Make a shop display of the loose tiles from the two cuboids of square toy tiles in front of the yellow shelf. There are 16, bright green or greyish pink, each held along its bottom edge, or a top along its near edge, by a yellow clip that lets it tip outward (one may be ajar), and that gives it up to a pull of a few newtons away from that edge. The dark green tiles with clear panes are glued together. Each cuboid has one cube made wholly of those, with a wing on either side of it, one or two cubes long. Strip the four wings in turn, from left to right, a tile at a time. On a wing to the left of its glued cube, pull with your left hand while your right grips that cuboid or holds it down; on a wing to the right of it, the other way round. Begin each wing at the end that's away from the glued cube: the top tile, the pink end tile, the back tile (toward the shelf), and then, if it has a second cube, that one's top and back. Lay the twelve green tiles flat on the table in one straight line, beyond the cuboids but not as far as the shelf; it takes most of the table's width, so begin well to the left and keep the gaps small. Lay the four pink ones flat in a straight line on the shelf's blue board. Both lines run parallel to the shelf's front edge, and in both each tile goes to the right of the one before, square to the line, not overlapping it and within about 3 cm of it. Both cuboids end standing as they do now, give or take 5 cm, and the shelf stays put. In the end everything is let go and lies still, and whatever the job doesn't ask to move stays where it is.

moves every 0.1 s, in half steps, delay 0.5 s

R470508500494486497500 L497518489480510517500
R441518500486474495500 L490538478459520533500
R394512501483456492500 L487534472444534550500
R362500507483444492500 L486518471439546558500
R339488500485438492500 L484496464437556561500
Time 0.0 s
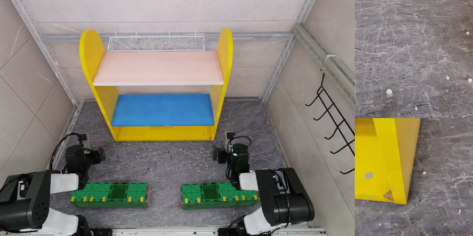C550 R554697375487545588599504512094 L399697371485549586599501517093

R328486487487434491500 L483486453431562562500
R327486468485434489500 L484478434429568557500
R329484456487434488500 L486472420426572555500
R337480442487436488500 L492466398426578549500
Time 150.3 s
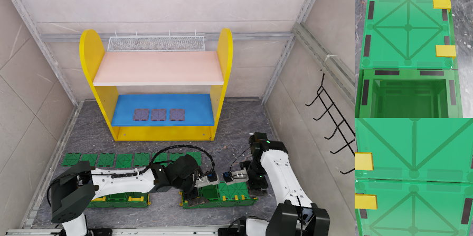C550 R571691322501600493495507600092 L530689318573569503505499400093

R499502504 L496540504
R499500504 L502518507
L503504508
L503500508
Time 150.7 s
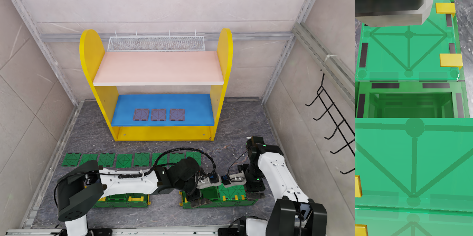C550 R570696322501600492494508600092 L532692319575566503504500400093

L502502507
L502502507
L499504507
L499506507
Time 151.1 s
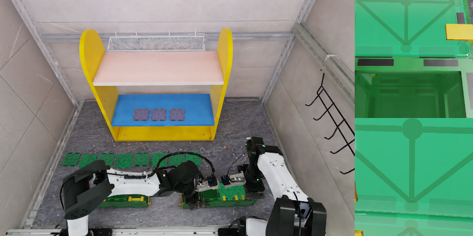C550 R570697322501600492494508600092 L531699318573568502504499400093

L499506504
L499504501
hold
hold
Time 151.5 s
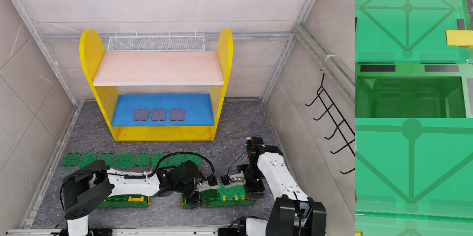C550 R570697322501600492494508600092 L531698318574567503504499400093

hold
hold
R499500501500500500467 L500500500500500500476
R499500501501500499467 L500500500500500500476
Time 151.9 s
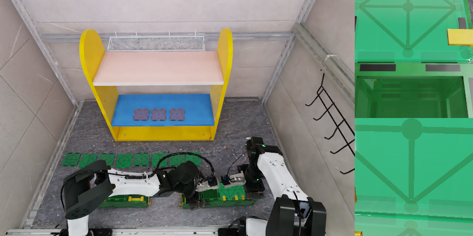C550 R570697322501600492494508600092 L532699318574567503504499400093

R499500501501500499482 L500500500500500500487
R502500504503500500490 L501500499500500500489
R502500504503500500490 L501500499500500500489
R502500504503500500490 L500500500500500500489
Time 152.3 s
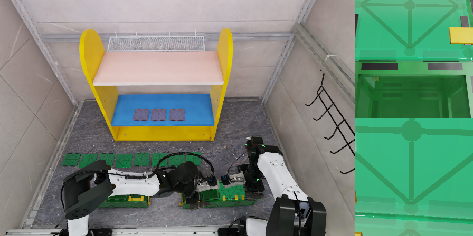C550 R570697322500600492494508600085 L531699319574567504505500400088

R500500503
R501500501
L493512496497500506490
L486524495496500510490
R501498514508500500490 L478540477491506516490
R502498531516500501490 L467556459487512523490
R501496547521500500490 L457574453484512529490
R502494564527500500490 L444590446481512536490
R502492575527500500490 L442590448481512536490
R500492586530500500490 L442590448481512536490
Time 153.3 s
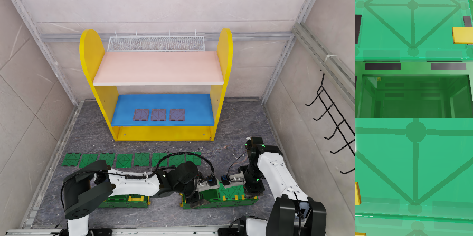C550 R570697322500600491494509599070 L531699319574567504505500400081

R500490592527500500490 L442590448481512536490
R500492584520500499490 L442590448481512536490
R496494543500502500490 L458568460484510526490
R495494514486502501490 L475544472490508518490
R496492499480502501490 L487520488495504509490
R496490486477502501490 L500498503500500500490
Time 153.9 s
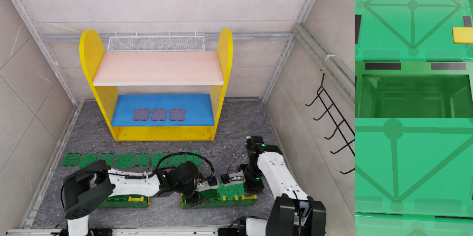C550 R570697326501600497494503600070 L531699319574567504505500400081

R498492479482502500490
R498494479484500499490
R498494482487500499490
R499494486490500499490
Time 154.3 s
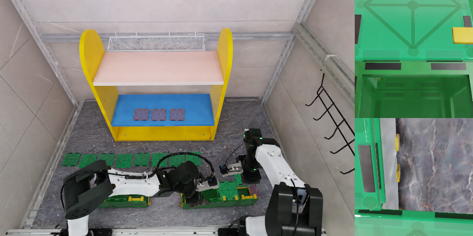C550 R570696335501600502494498600070 L531699319574567504505500400081

R501496490490500499490
R501496490490500499490
R501496490493500499490
R501498490
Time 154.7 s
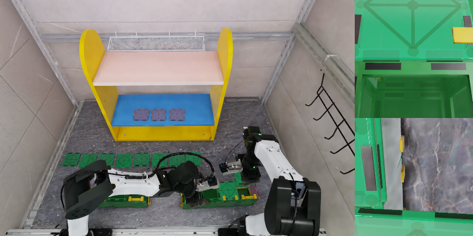C550 R569696335500600497494503600070 L531699319574567504505500400081

R501498493
hold
hold
hold
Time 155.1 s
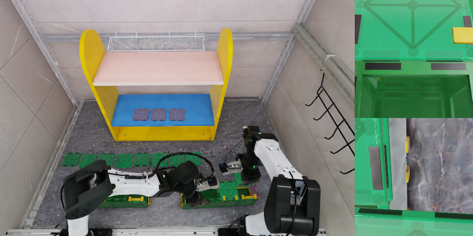C550 R569695334500600495494505600070 L531699319574567504505500400081

hold
R499478507500504500490
R495456512499506501490
R479442565516512503490
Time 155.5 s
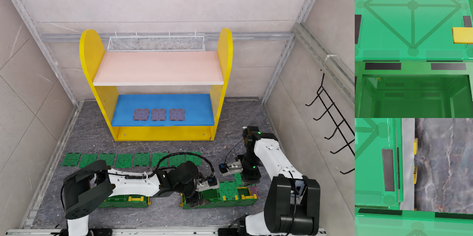C550 R569695333500600492494508600070 L531699319574567504505500400081

R463444607529516504490
R429500614516512503490
R403552607499510504490
R392596596490506505490
R394610593492506503490
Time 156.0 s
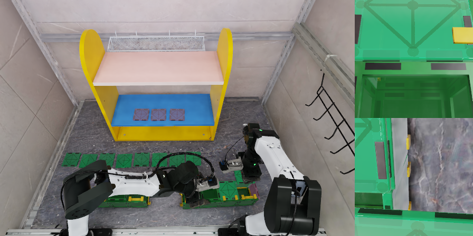C550 R569690336500600495496505600070 L531699319574567504505500400081

R417588600509508505490
R436566609520510507490
R460558580520510507490
R471562547513506506490
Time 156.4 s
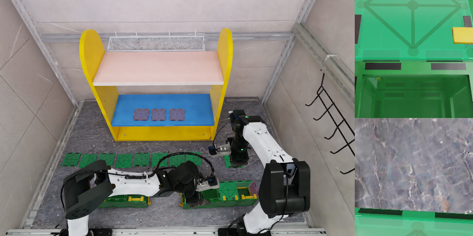C550 R558691351501600498497502600070 L531699319574567504505500400081

R478560515503502506490
R483560495496500502490
R488546492
R493532493
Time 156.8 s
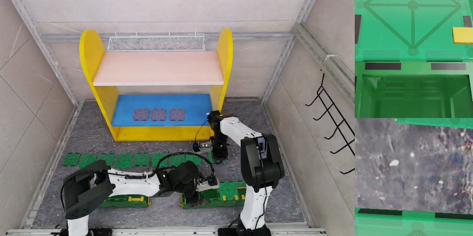C550 R545705364502600496498504600070 L531699319574567504505500400081

R496520496
R498518496
R497518494
R498518493
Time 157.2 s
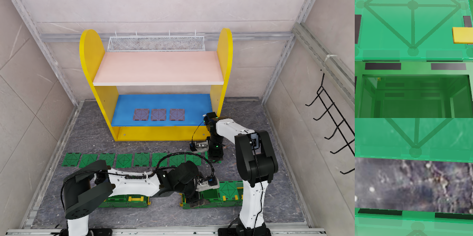C550 R543712367501600499499501600070 L531699319574567504505500400081

R497514494
R497510497
R497506500
hold
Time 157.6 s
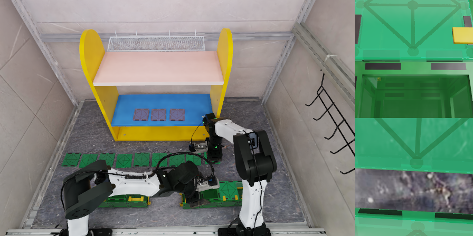C550 R542714367501600499499501600070 L531699319574567504505500400081

hold
hold
hold
hold
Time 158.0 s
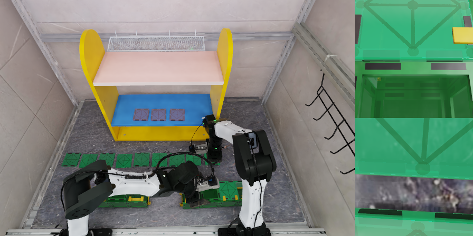C550 R542715367501600498499502600070 L531699319574567504505500400081

R501500499499500501524
R501500499499500501524
R501500499500500500516
hold
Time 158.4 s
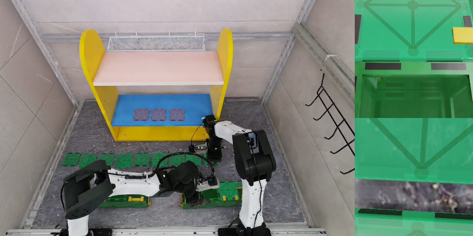C550 R542716367501600498499502600070 L531699319574567504505500400081

hold
hold
R503466494499500499500
R505436488
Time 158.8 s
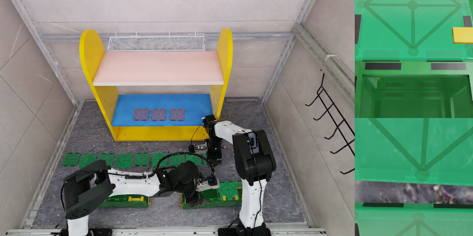C550 R542716367500600498499502600092 L531699319574567504505500400081

R503410484496504499500
R502390489500506500500
R518396457493522502500
R534412415483538501500
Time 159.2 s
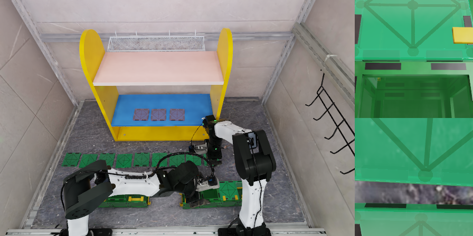C550 R542716366500600497499503600093 L531699319574567504505500400081

R565420408486564506500
R592420419492586509500
R609420437502602510500
R608424446508608510500
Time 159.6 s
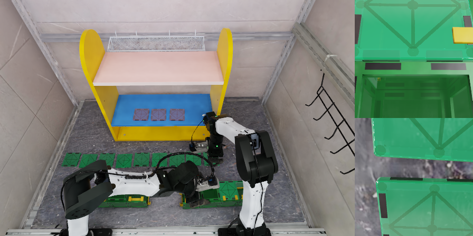C550 R542707364501600494501506600093 L531699319574567504505500400081

R600444431503608508500
R595458419498608509500
R583476405492606509500
R573486399492604509500
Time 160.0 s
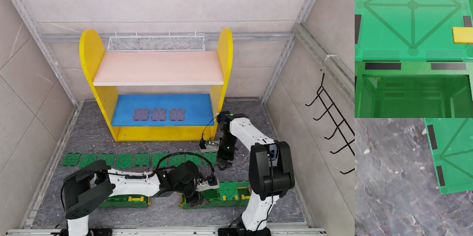C550 R551698354497599489525512596093 L531699319574567504505500400081

R556498411495592506500
R547506427500582503500
R528522458503556500500
R513536480506536500500
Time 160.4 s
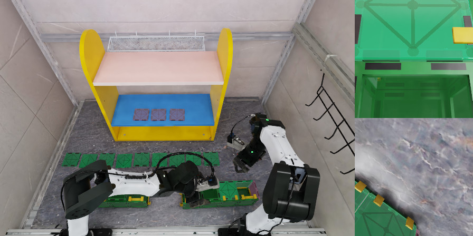C550 R573688343489599496578511561093 L531699319574567504505500400081

R501546499507516498500
R498550509511506497500
R499542507507502498500
R503536503506504500500
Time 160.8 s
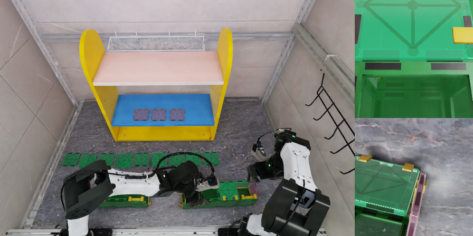C550 R583690327485599498597515517093 L531699319574567504505500400081

R507520507
R506510508
R505502510
R505498510
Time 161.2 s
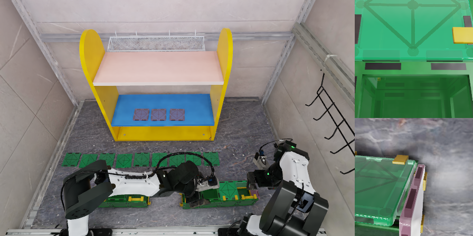C550 R583697323484599497598517507093 L531699319574567504505500400081

R502498507
R500498506
R502498504
hold
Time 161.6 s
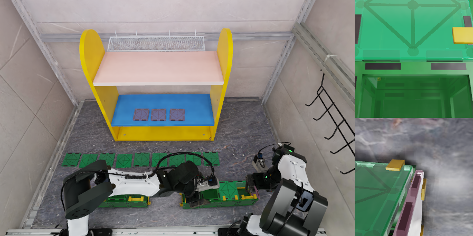C550 R583702323484599498598517506093 L531699319574567504505500400081

hold
hold
hold
R500498500500498500460
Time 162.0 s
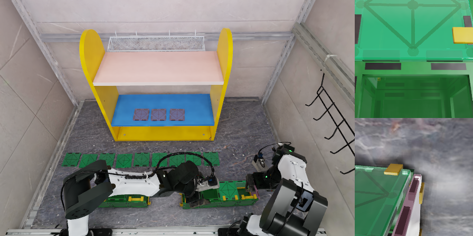C550 R583702323484599499598516506093 L531699319574567504505500400081

R500498500500498500460
R500498500500500500460
R500498500500500500460
R500498500500498500460
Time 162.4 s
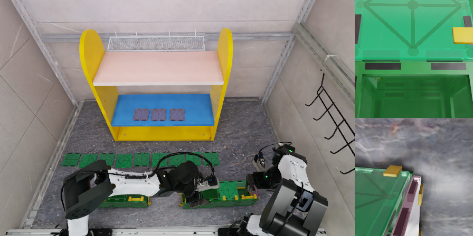C550 R583702324483599499598517506093 L531699319574567504505500400081

R500498500500498500476
R500498500499500499494
hold
hold
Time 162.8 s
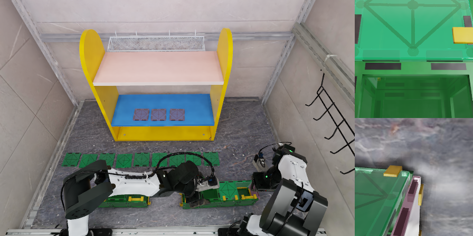C550 R583702324483599499598517506044 L531699319574567504505500400081

hold
L491514498497498506490
L483528495496498510490
R504492501501500499496 L464556489493498523490
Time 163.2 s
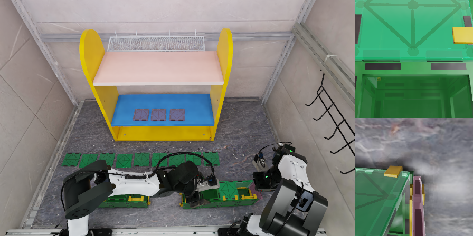C550 R583702324483599499598517506005 L531699319574567504505500400081

R506488505 L443584483488496535490
R509480505 L437592481486496539490
R509474508503498497496 L428600478485496543490
R509468508 L431598478485496540490
R509468505 L431598478485496540490
R507466504 L444584482488496535490
R506470497 L454568485490496529490
R503476494499500501496 L480532493496498513490
R503480494 L503494503500500497490
R503488497
